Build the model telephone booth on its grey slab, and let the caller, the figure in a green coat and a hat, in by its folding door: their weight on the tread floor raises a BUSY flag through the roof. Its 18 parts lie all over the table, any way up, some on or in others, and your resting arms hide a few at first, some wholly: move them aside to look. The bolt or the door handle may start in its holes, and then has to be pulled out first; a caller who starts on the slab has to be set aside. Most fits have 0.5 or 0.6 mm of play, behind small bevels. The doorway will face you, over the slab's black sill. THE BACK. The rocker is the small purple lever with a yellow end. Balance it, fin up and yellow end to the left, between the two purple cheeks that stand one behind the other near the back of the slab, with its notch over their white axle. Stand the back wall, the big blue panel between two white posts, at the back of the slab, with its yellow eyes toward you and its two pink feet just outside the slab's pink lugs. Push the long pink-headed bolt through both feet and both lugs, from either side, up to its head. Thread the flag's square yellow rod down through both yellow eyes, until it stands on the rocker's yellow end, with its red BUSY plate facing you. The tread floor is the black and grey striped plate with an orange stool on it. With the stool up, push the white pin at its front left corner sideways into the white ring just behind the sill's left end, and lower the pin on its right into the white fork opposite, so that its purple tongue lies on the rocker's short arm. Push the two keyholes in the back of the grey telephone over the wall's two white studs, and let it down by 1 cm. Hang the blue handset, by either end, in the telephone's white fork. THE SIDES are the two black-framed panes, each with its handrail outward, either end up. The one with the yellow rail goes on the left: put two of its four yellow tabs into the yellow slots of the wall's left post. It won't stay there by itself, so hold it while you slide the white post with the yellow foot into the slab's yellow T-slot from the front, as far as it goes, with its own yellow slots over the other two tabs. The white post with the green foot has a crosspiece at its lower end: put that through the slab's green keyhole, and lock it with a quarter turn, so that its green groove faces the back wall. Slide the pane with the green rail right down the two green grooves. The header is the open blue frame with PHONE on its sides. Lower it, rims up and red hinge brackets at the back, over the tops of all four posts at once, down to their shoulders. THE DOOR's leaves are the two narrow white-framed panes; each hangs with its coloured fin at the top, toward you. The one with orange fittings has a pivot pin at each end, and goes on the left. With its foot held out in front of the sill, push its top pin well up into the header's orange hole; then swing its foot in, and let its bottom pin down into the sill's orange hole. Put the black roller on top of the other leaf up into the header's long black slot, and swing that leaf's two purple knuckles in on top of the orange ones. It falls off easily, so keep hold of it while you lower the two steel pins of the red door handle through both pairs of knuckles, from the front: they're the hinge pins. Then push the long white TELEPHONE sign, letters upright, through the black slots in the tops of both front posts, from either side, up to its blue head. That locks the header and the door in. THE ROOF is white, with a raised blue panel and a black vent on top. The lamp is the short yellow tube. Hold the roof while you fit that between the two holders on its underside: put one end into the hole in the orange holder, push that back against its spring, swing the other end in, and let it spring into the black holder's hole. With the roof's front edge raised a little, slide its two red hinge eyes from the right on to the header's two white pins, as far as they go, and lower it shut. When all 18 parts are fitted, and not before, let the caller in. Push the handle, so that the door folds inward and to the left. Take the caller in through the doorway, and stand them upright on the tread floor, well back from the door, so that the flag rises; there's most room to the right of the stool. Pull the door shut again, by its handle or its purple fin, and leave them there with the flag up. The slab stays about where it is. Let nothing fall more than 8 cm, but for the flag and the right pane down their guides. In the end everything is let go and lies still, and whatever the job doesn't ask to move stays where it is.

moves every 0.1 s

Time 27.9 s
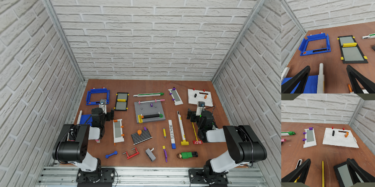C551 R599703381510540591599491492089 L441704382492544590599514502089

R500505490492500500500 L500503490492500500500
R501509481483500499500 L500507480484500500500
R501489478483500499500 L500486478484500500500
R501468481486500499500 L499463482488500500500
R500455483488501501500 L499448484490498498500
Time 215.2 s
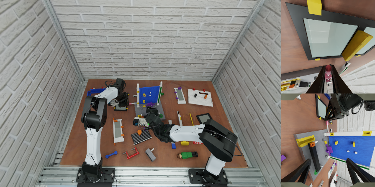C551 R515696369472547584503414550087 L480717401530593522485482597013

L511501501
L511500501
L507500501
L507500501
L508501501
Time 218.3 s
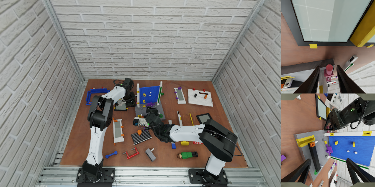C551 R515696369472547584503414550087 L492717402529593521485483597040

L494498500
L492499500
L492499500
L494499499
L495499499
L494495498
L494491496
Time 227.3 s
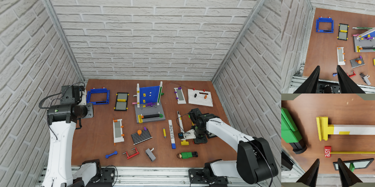C551 R591712333517599500496501600044 L436654346494584554599498514040

L499498503
L500498502
hold
hold
hold
R501508500
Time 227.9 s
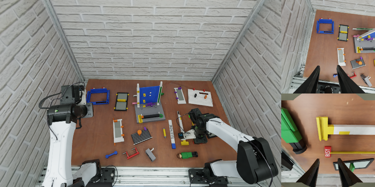C551 R591712333517599500496501600044 L435653347493583555599499514040

R502515499
R502515499
R502515500
R501513504
R502513503
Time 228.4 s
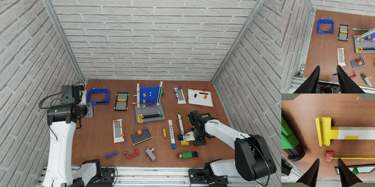C551 R592717332517598499497502600044 L435653347493583555599499514040

R502512502
R502511503
R501509503
R501509503
R502510502
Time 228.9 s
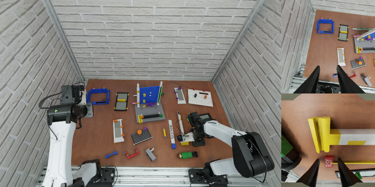C551 R592721332517599500498501600044 L435653347493583555599499514040

R502509501
R502506501
R501505502
R501505502
R501505501
R501505501
R501505502
R501505501501498500465
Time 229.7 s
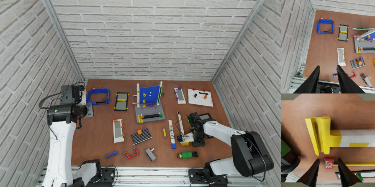C551 R592722333517599501498500600036 L435653347493583555599499514040

R501505502501498500465
R502504498499498500482
R502504495498499499490
R502504495498499499490
R502504495498499500490
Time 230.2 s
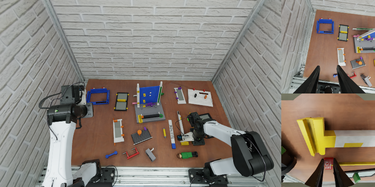C551 R592722334517599502497498600021 L435653347493583555599499514040

R502504495
R502504495
R502504495
R502504495
R502504495
R502504495
R502504495
R502504495
R504495487494500499490 L501497515505505502540
R506485479491500498490 L502494530510509505540
R507482477490500497490 L502493533511510506529
R504473483493503498490 L504498542512513507509
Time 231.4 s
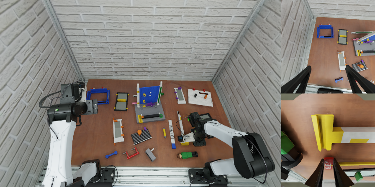C551 R593719331518598498497503600021 L435651352492578562600502510085

R500467493498505499490 L508504546511516507505
R498467501502506500490 L509507544510516507500
R493470512508510501490 L512508547510518508500
R490475517511512501490 L514508548512519509500
R488479519511512501490 L514508545511517509500
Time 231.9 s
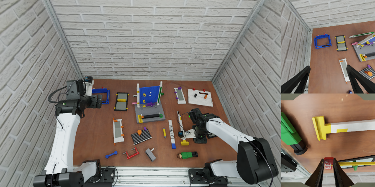C551 R591711334517598501507498600021 L438653367498571571599511492088

R486479525514514502490 L515511545512518509500
R485478530516515503490 L516511546513519510500
R487480528516514503490 L515510540512517509500
R486480533518515504490 L519512541512518510500
R484479535519517505490 L521512542514519511500
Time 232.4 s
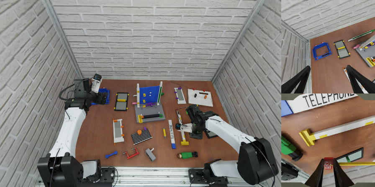C551 R587706341515598512523485596021 L442658381505562578594523476088

R486480532517514504490 L519511535512517510500
R483478535518516506490 L520514535513518511500
R482478537519518507490 L523513536515519512500
R485481531516514506490 L520511529513515509500
R483478533518516507490 L523514528513516510500
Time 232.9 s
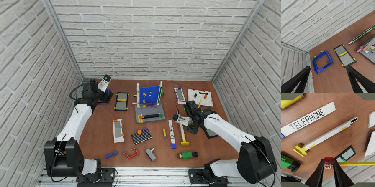C551 R581701350512596525540472587021 L448664393513554583585537462088

R481475535519518509490 L524513527516518512500
R477471539521520511490 L529516528518520514500
R475468542523521514490 L532520527519521515500
R475467542523522515490 L533518523520521516500
R474466541522522516490 L533515520522521516500
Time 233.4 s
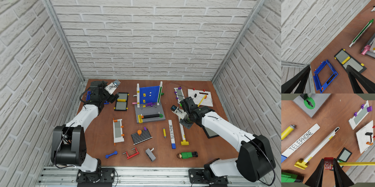C551 R574695359508591540561464570021 L458672402524543587568557453088

R473464540522522518490 L532512514522519516500
R472463539522522519490 L532512510522518515500
R473462537522521520490 L530511506522517514500
R473461536521520520490 L529511503521517514500
R473459535521520521490 L528510499521516514500
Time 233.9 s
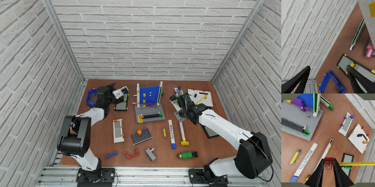C551 R565688369502584554582467548021 L468679405536530589547576455088

R472458534520520522490 L528508496522515514500
R472456533520519523490 L529507492523515514500
R473456532520519524490 L529507489524515514500
R473455530519518525490 L528507485525515514500
R473454529519518526490 L527507481525514515500
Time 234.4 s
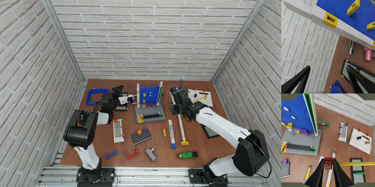C551 R556680376496575566595483526021 L477684403547516587526591469088

R472452528519517526490 L525508478524513514500
R472451526519517527490 L524507476523512513500
R473450525518516528490 L521508477519511511500
R474449524517516529490 L518510477516509510500
R474448522517515529490 L514514479509508507500
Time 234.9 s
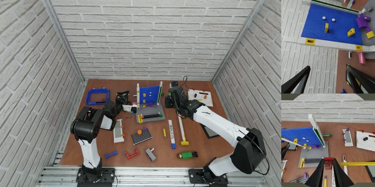C551 R548671382489565576599507508021 L485688397556506583510599486088

R474448521517515530490 L511519481504506505500
R474448519516514530490 L507517486501504503500
R475447518516514531490 L505512489500503502500
R476446517515513531490 L504509491500503502500
R477445515515513532490 L503508492
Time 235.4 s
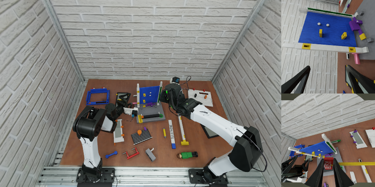C551 R539662385484554583594533497021 L486690394558506581506599488088

R477445514514512532490 L503508492
R478445512514511533490 L503508492
R478445511513511533490 L502508493
R479444509513510533490 L502506496
R479443508513510534490 L501504498
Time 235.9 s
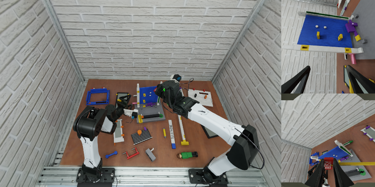C551 R530651388478540589577564491021 L487692392559507580505599488088

R481444506512509534490
R482445505511508533490
R483445505511507533490
R484448503511506531490
R485450502510506529490
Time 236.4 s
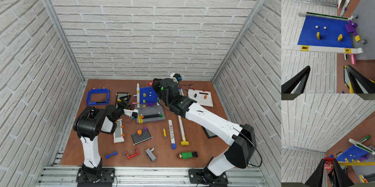C551 R524641389473528592552585490021 L487692392560507580505599488088

R487452501509505527490
R488452501509505527490
R491454500509504526490
R491456500509504525490
R491458500508503523490
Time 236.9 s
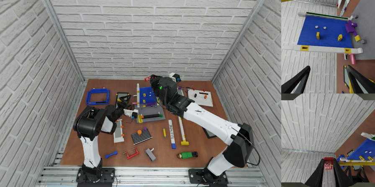C551 R519634389471519594531595491021 L487692392560507580505599488088

R491458501508503523490
R493460501508503521490
R494462501508503520490
R495465502508502518490
R496466503508502517490
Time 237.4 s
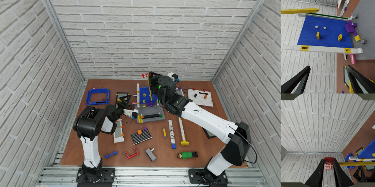C551 R516630391470513595516598492021 L487692392560507580505599488088

R496467504507501516490
R496468504507501515490
R497470504507501513490
R498472504507501511490
R499475506507501510490
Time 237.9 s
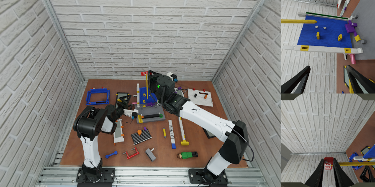C551 R514629392470510595508599492021 L487692392560507580505599488088

R499477507508500509490
R498478507507500508490
R500480507507501507490
R501482507506501506490
R501482507506501506490
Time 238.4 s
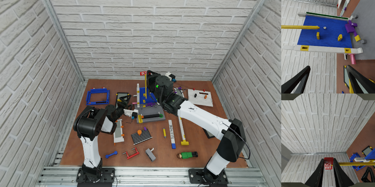C551 R513631394470509595507600493021 L487692392560507580505599488088

R502481506506501506490
R502479505506501506490
R502478503506501506490
R502477502506501506490
R502476502506501506490
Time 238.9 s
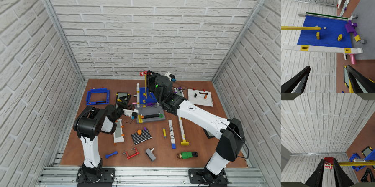C551 R513631395470509595507599492021 L487692392560507580505599488088

R502476502506501506490
R502478502506501506490
R502484501505500505490
R501492500502500502490
R501497500
